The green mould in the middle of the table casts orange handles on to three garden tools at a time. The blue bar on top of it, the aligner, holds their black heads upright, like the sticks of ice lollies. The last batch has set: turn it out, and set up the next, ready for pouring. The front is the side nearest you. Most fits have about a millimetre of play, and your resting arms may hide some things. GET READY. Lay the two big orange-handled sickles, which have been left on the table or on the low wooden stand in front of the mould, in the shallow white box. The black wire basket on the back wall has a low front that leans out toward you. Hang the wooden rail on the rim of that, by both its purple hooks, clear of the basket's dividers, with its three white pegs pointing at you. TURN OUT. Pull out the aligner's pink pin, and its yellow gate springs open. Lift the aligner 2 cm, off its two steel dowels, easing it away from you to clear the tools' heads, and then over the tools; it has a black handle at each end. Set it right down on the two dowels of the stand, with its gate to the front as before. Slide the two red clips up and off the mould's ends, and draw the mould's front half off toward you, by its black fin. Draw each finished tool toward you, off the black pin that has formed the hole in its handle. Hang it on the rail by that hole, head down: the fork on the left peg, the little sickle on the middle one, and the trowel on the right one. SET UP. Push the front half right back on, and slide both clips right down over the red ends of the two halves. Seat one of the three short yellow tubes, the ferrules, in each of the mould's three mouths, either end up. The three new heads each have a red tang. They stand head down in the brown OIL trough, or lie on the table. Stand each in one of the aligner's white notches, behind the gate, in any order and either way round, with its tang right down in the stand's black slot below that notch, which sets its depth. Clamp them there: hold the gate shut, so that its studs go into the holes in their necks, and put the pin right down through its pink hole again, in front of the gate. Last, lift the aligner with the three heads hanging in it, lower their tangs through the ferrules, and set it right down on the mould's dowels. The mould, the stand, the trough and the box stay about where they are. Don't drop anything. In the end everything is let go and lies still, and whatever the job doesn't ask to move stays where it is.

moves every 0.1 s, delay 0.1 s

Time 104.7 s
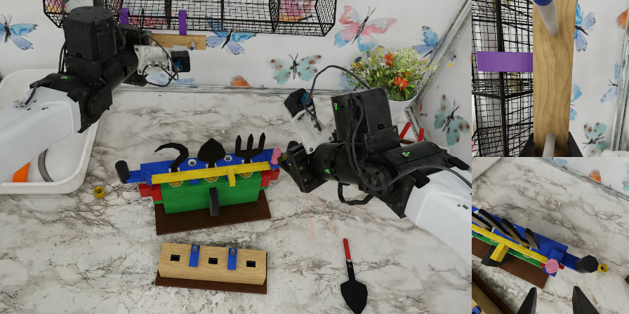C553 R536627347460572558582500557035 L470608402526524594502597475026

L499507498503500501490
L499509497504500501490
L499512497505500502490
L499515497507499502490
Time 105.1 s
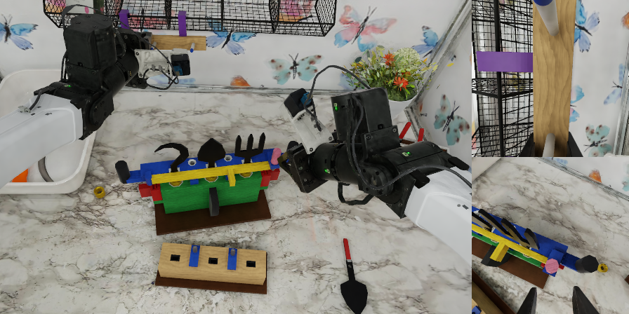C553 R536627347460572558582500557035 L470608402526519595503598480026

L499518497506499502490
L499518497503499503490
L498520498500499503490
L499521498498499503490
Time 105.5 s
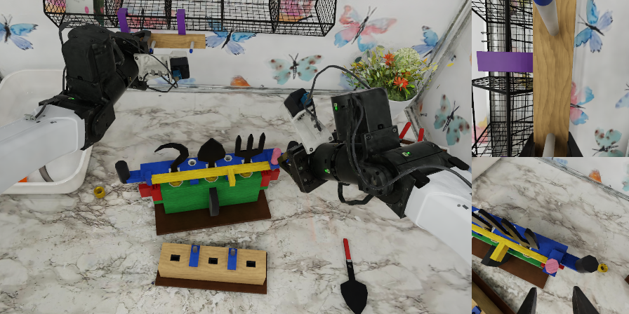C553 R536627347460572558582500557035 L470607402526510596504599489026

L499521498497499503490
L500522498496499503490
L499522498496499503490
L499522498496499503490
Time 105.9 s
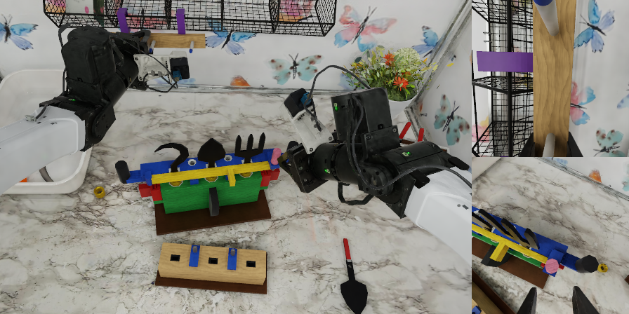C553 R536627347460572558582500557035 L470607402526509596505599490026

L499522498496499503490
L500522498496499503490
L500522498496499503490
L499522499495499503490
L498522499495499503490
L498522499495499503490
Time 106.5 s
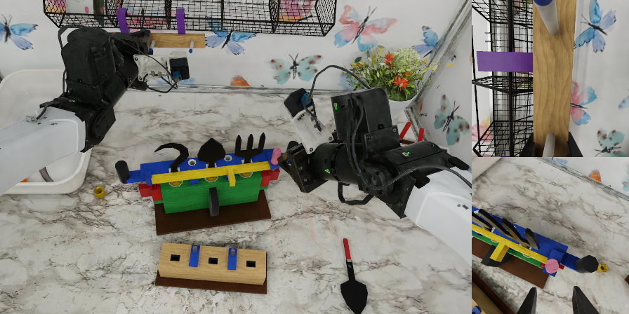C553 R536627347460572558582500557035 L470607402526508596504600491026

L499522500495499503490
L499522501495499503490
L499522503495499503490
L499522504495499503490
L500522504495499503490
L500522503495500503490
L500521503495500503490
L500521503495500503490
L500521503495500503490
L500521503495500503490
L501521503495500503490
L501520502495500502490
L500518501495500502490
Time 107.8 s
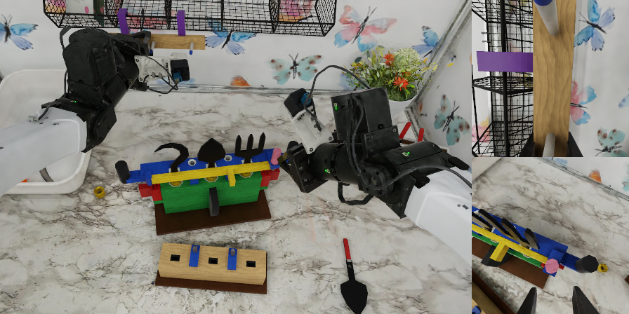C553 R536627347460572558582500557035 L470608403526508596503600491026

L500516500495500501490
L500516500495500501490
L500516500495500501490
L500516500495500501490
L500516500495500501490
L500516500495500501490
L500516500495500501490
L501515500495500501490
L500515502497500501490
L500514503500500501490
L500514504502500501490
L500511504504500501490
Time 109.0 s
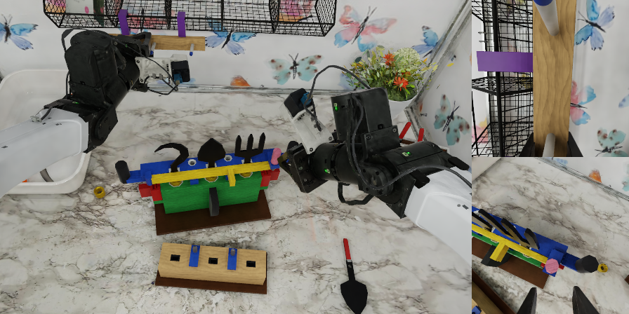C553 R536627347460572558582500557035 L470609404525507596502600492026

L500510502
L500510501
L500510500
L500510500
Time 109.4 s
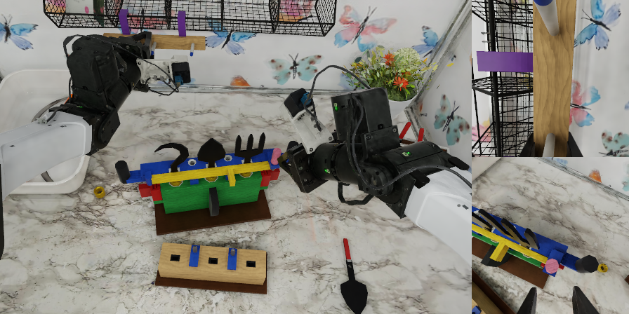C553 R536627347460572558582500557035 L470609405525503597502600496026

L500510500
L500509500
L500510500497500500490
L500510500497500500490
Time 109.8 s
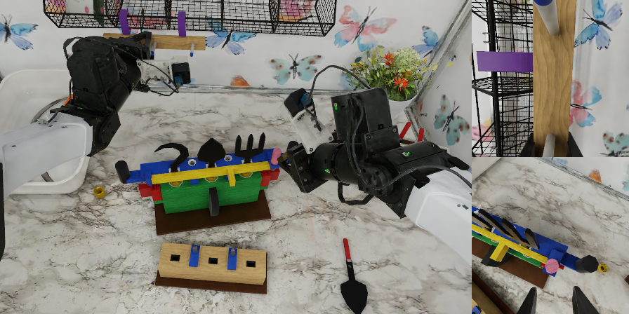C553 R536627347460572558582500557035 L470609405525502597502600498026

L500510500497500500490
L500510500497500500490
L500506500497500500490
L500502499497500500490
L500502499497500500533
L500502499497500500533
L500502499497500500528
L500487499
L500487499
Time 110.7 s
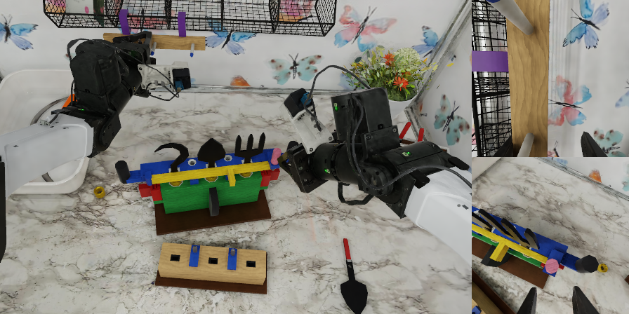C553 R536627347460572558582500557035 L470613405525507597501600492058

L500487499
L500487499
L500487500
L500488499
L497488488
L494488476
L491489464
L490490459
L490487459503500500500
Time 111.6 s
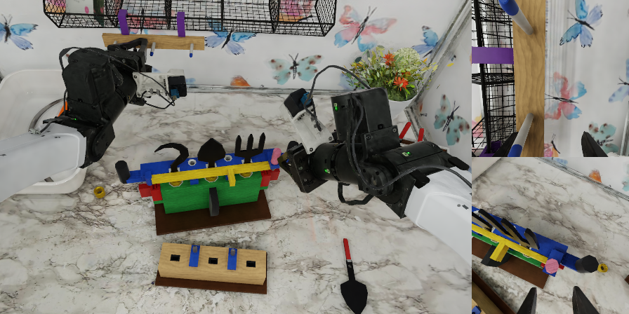C553 R536627347460572558582500557035 L468616398525511596501599489059

L491468459509500498500
L493451471511499493485
L496444483511497489485
L498447493508494484491
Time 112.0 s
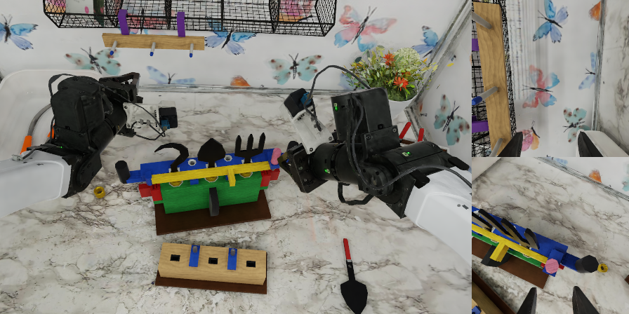C553 R536627347460572558582500557035 L465622386524519595500598480048

L498457494503491481500
L499460493500490478500
L499457492500490477500
L499453492500489476500
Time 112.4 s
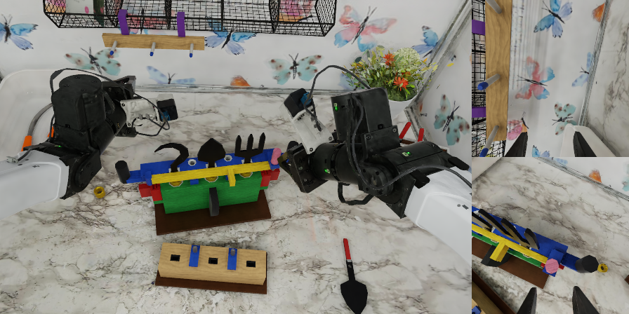C553 R536627347460572558582500557035 L464623384518525595515595472044

L498452491500489475500
L499454490500489475500
L499457489499489475500
L499460487499488475500
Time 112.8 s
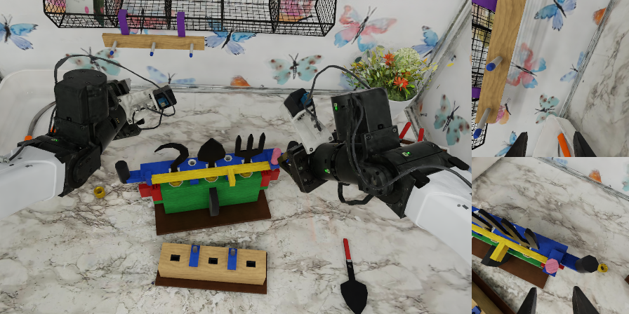C553 R536627347460572558582500557035 L463623381512533593536586464044

L500461486499488475500
L500462484499488475500
L500463483499489475500
L500464481499489475500
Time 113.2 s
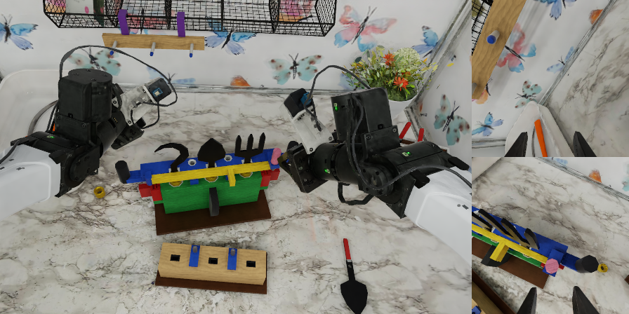C553 R536627347460572558582500557035 L462624376508544590556572460044

L501465480499489475500
L502468477499489475500
L502472475498489475500
L501478471498489475500
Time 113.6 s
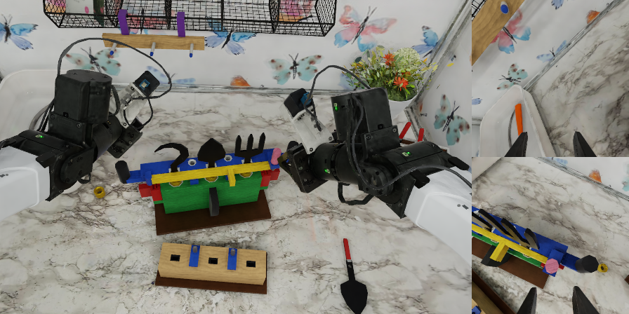C553 R536627347460572558582500557035 L462624369507552585574555460044

L501484468497489476500
L502489465496489476500
L503489465496489476500
L503489467496490476500
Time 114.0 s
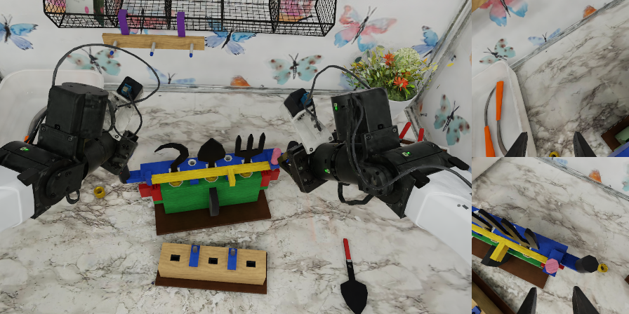C553 R536627347460572558582500557035 L461627358507560579587535466044

L504487471498492478500
L506486476500494480500
L508483486503496485500
L508483488503498488500
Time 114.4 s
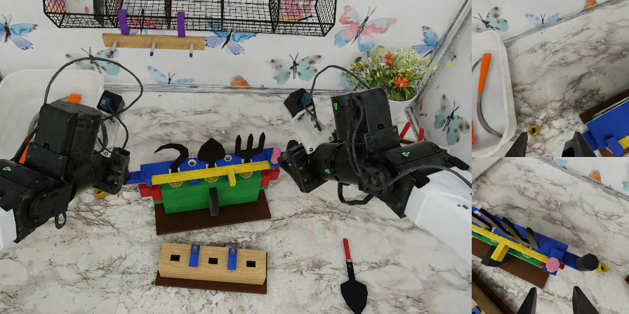C553 R536627347460572558582500557035 L460629349508566575595517474044

L507485490502499489500
L506486489502499490500
L506487489502500491500
L506488490503500492500
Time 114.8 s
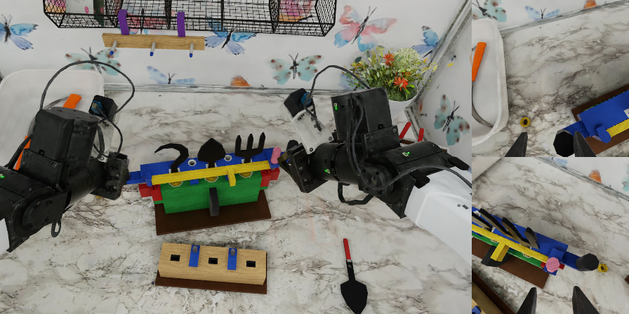C553 R536627347460572558582500557035 L460630345510567573597509478044

L507488490503500492500
L507484492505500492500
L508478496506500491500
L507476499508501492500
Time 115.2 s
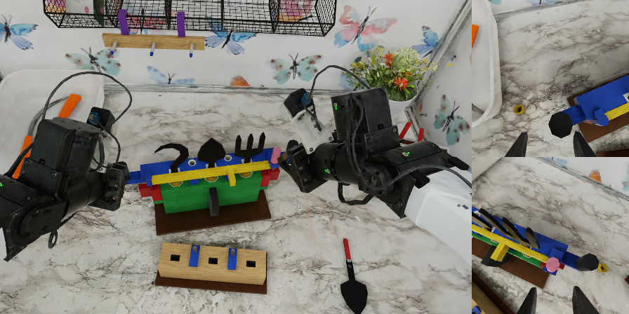C553 R536627347460572558582500557035 L460634341511571569598504480044

L508475502509502494500
L507476504509502495500
L507475505509502495500
L507475505509502495500
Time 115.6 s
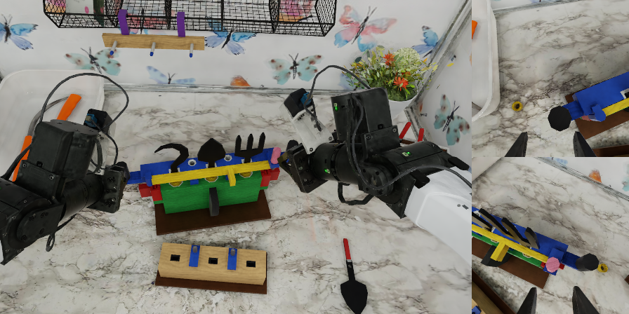C553 R536627347460572558582500557035 L460634340512572569598502481044

L507475505509502496500
L507475505510502496500
L507474506510502496500
L507474506510502496500
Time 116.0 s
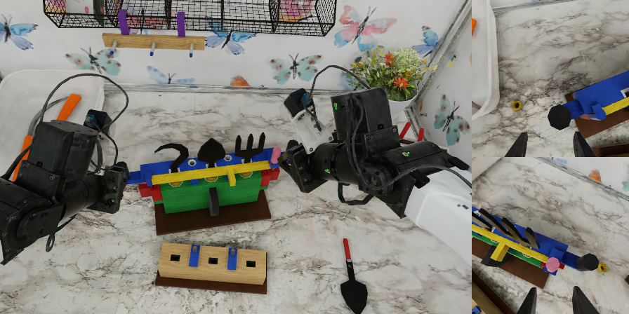C553 R536627347460572558582500557035 L460634340512572568598501481044

L508474506510503496500
L508474506510503496500
L507474506510503496500
L507474506510502496500
L508474506510502496500
L507474506510502496500
L507474506510502496500
L507474506510502496500
L507474506510502496500
L507474506510502496500
L506476506510502496500
L505480506508502497500
L504488505505502498500
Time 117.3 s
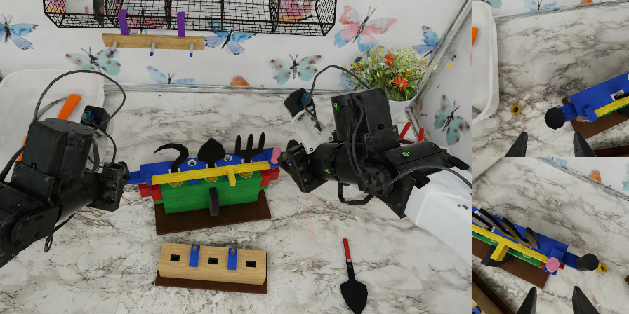C553 R536627347460572558582500557035 L461630340514568572598500480044

L503494504503501499500
L503495504
L503495504
L503495504
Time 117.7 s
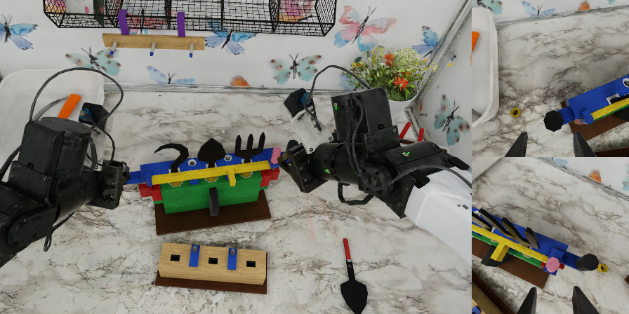C553 R536627347460572558582500557035 L461629340515567573598500480044

L502495503
R497505504500499500500 L504501506
R493510509 L506508509
R491513513500498500500 L506513511
R491513514 L505518511
R491508512 L504517510
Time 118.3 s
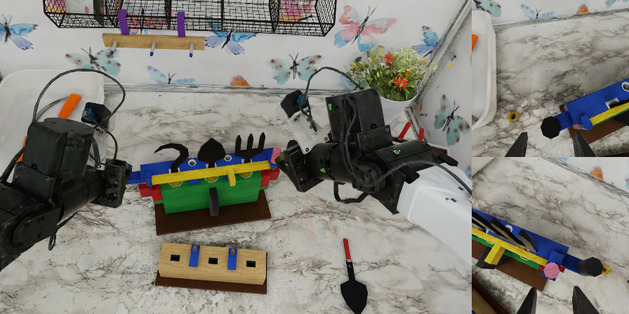C553 R535630349461573556582501557035 L462630342516566574598499480044

R492501509503498501500 L503510508
R492499508503498501500 L503507508
R491500508502498501500 L503508508
R491503508502497501500 L502511508
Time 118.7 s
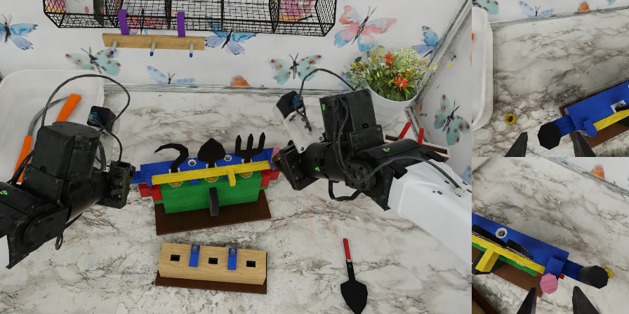C553 R534632351461573556582500557035 L463633343516565574598499480044

R490503509502497501500 L502513507
R490501509502497501500 L502513507500500501500
R491499507502497501500 L501510506
R491497505502497501500 L501507505
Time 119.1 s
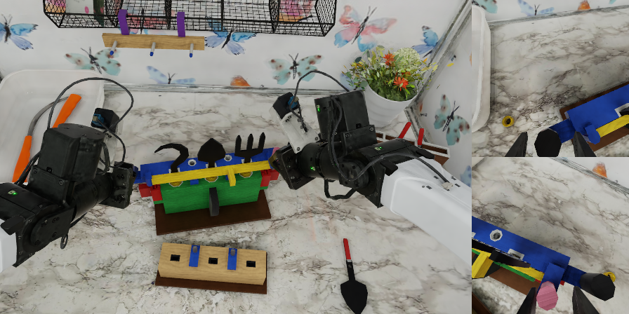C553 R534635353461573556582501557035 L463635345516566574598499480044

R492495503502497501500 L500505504
R492494503502497501500 L500505504
R493494503502498501500 L500505503
R493495503502498501500 L500505503
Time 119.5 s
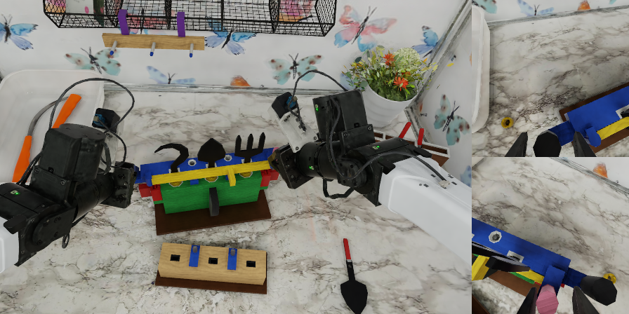C553 R533635353461573556582500557035 L463635345516565574598499480044

R493496502502498501500 L500506503
R493496502502498501500 L500506503
R494496502502498501500 L500506503
R494497502 L499506503
R494497502 L499506503
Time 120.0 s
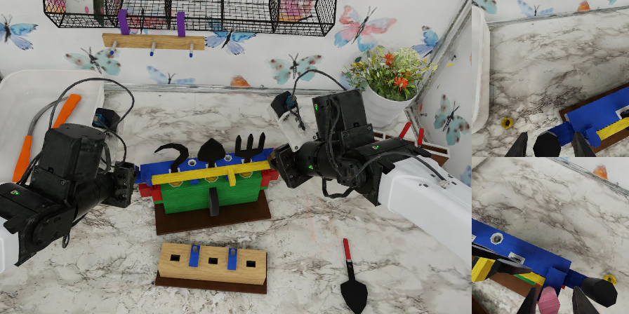C553 R533635354461573556582500557035 L464635345516565574598499480044

R495497502 L499505502
R495497502 L499504502
R495497501 L499504502
R495497501 L499504502
R495497501 L499504502
R495497501 L499504502
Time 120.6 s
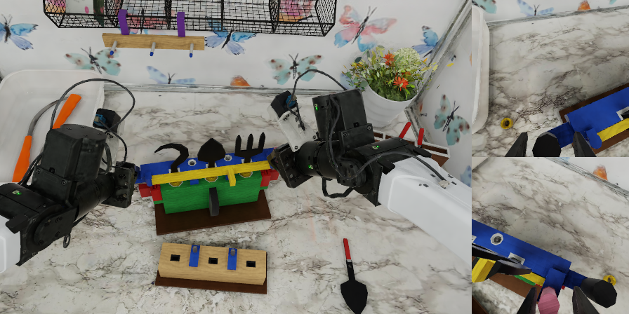C553 R533635354460572556582500557035 L464636345516565574598499480044

R495497502 L499503502
R495497501 L499502501
R496498501
R496498501
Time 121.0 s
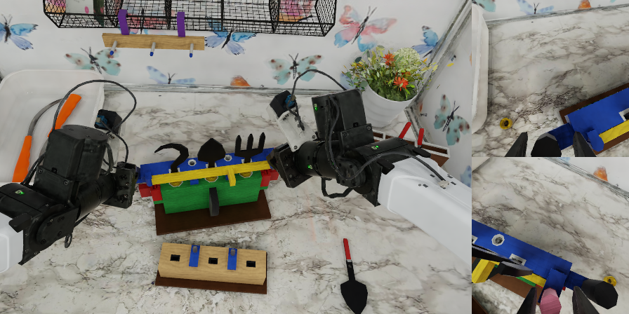C553 R532634354460572557582500558035 L464637346516566574598499480044

R497498501
R497498501
R497499501
R497499501
R496498501
R495498501500498501500
R495498501
R496498501
R496499500
R496499500
R497500500
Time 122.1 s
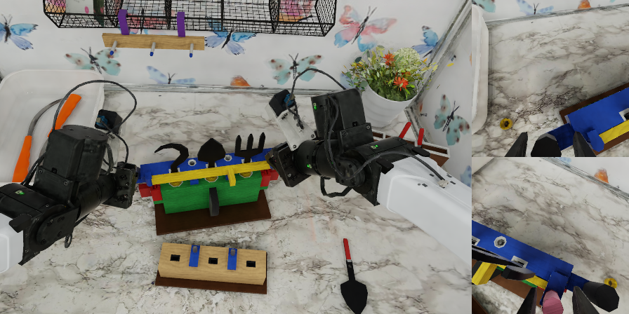C553 R532634354459572557581500558035 L464637346516565574598499479044

R497500500
R498500500
R498500500
R498500500
R498500500
R498500500
R498499501
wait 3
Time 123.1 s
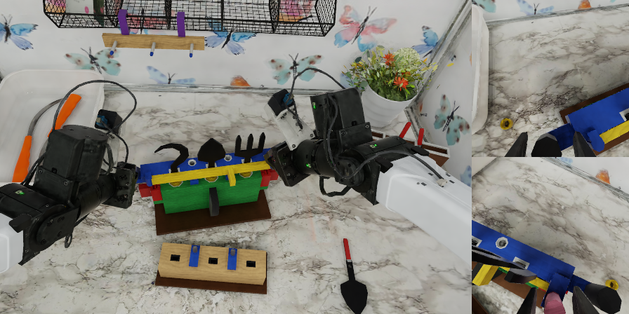C553 R531634354459572556581501559035 L464637346516565574598500480044

hold
hold
R500501499500499500464
R500501499500500500464
R500501499500500500485
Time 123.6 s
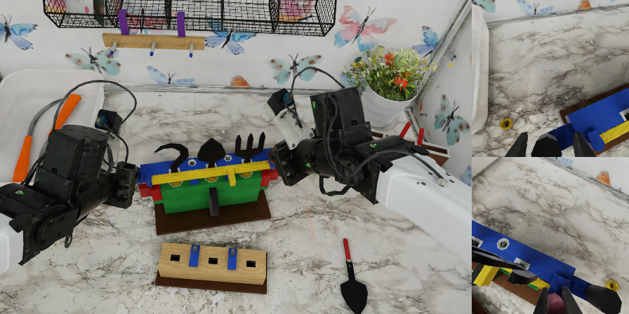C553 R531633354458571556581501559015 L464637346516565574598500480044

R501501500500500499486
R501501500500500499486
hold
hold
hold
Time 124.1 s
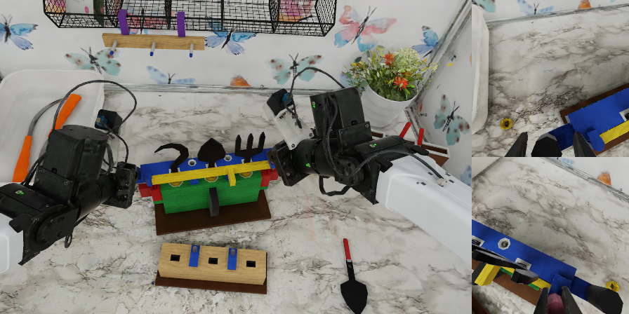C553 R531633354458571556580500560014 L464637346516565574598500480044

R501496500
R502490500
R502484500500501500490
R502481500
R502486500
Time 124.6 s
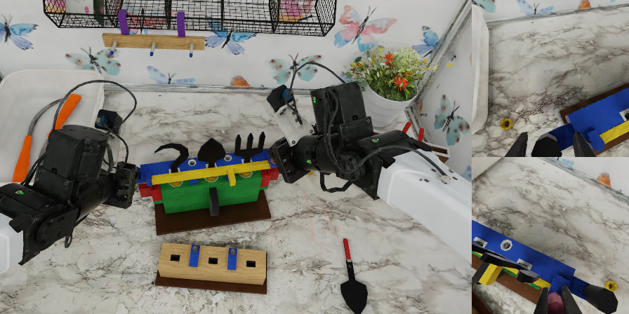C553 R530631354458572555580501560014 L464637346516565574598500480044

R502490500
R502495499
R502495499
R502496499
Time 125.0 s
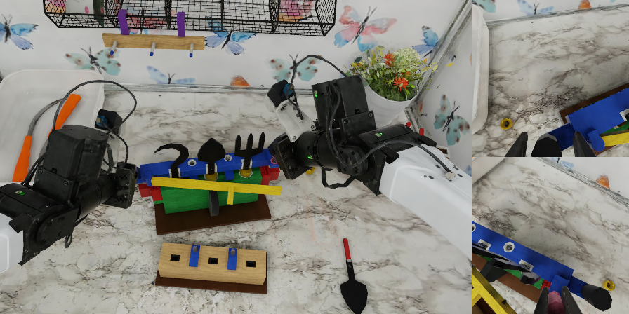C553 R530629354458572555580501560014 L464637346516565574598500480044

R502496499
R502496499
R502495500
R502495499
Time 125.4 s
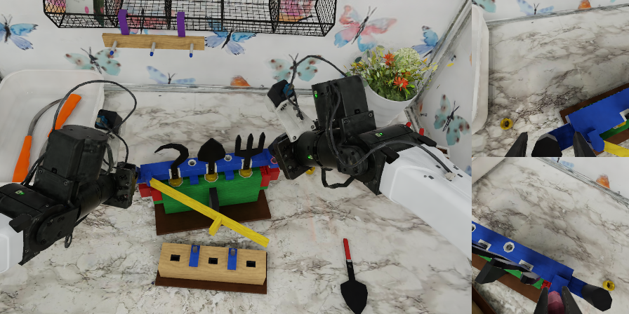C553 R530629354458572555580501560014 L464637346516565574598500480044

R502496499
R502496500
R502496499
R502496500
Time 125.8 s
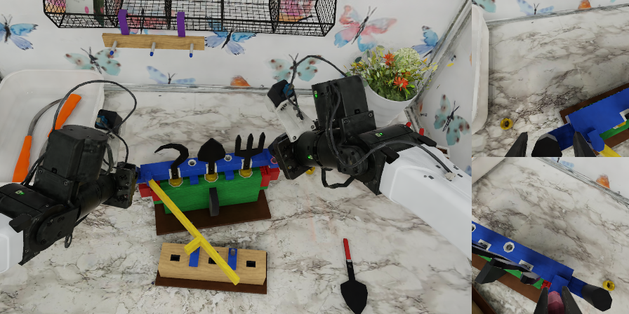C553 R530629354458572555580501560014 L464637346516565574598500480044

R502496499
R502496499
R502496499
R502496500
R502496500
R502496499
R502496499
R502496500
R502496499
R502496499
R502496500
R502496500
R502500499
R502504499
R502507499
R502510499
R502510500
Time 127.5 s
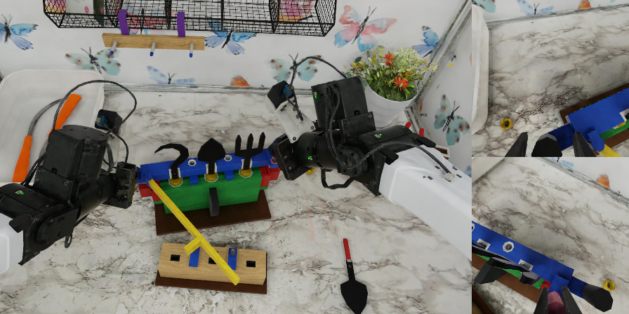C553 R530630354458572555580501560014 L464637346516565574598500480044

R502509500
R502510500
R502511500
R502509500
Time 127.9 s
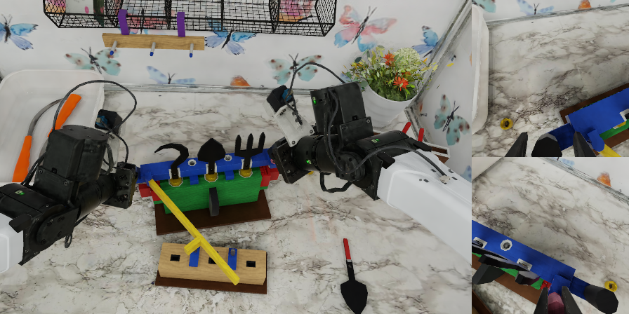C553 R530632354458572556580500560014 L464637346516565574598500480044

R502506500
R502505500
R502505500
R502506500
R502505500
R502505500
R502505500
R502505500
R502505500
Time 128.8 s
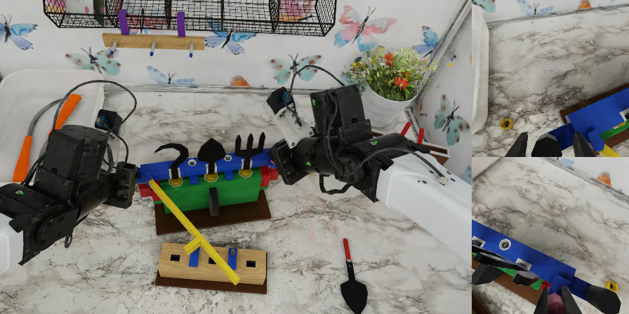C553 R530633354458572556580500560014 L464637346516565574598500480044

R502505500
R502503500
R502502499
R502502499
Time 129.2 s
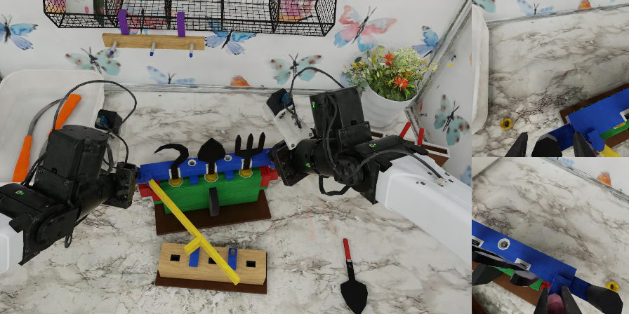C553 R531633354458571556580500560014 L464637346516565574598500480044

R502502499499501500522
R502502499499501500522
R502502499499501500519
R502502499
R502502499
